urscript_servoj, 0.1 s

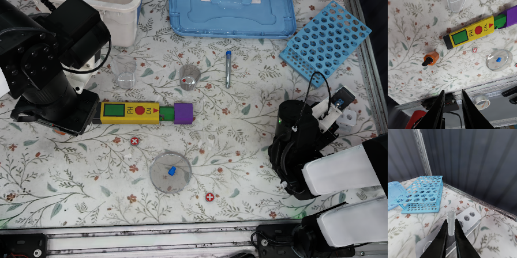R joints 18 91 7 56 64 26, 274 -374 80, 64 -74 -23, -76 -65 0, 12. L joints -39 87 76 -77 0 -18, 206 142 159, 3 -2 -100, -35 -94 1, 28. Camera -1 3 694, 34 -12 -93, -4 -99 11
servoj([0.3127, 1.5808, 0.1168, 0.9773, 1.1138, 0.4574]) # right
rq_move(222) # right
servoj([-0.6810, 1.5187, 1.3224, -1.3520, -0.0033, -0.3161]) # left
rq_move(177) # left

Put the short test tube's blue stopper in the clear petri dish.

servoj([0.3131, 1.6528, 0.1072, 1.0685, 1.1140, 0.4378]) # right
rq_move(255) # right
rq_move(176) # left
